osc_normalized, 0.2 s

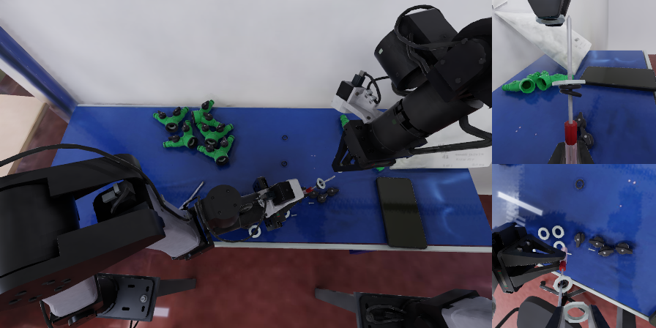R 246 -147 171, -5 35 -94, 31 -89 -34, 20. L 218 -89 78, 38 -92 -13, -92 -37 -13, 10. Camera 58 0 549, 43 6 -90, 7 -100 -4

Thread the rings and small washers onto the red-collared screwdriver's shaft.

[-0.025, 0.004, 0.000, 0.004, 0.001, 0.007, 0.69, 0.000, 0.000, 0.000, 0.000, 0.000, 0.000, 1.00]
